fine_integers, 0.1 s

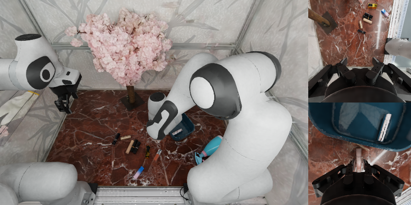R 342 -86 40, -1 1 -100, -75 -66 0, 29. L 333 311 329, 1 2 -100, -100 -2 -1, 85. Camera -117 -76 872, 65 0 -76, 0 -100 -1
34196,-8575,4019,-28578,12980,156,2854,33302,31098,32865,-22323,21872,101,8497

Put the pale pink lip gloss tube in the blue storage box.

34292,-8507,3509,-28595,12970,71,2860,33303,31098,32866,-22323,21872,100,8500
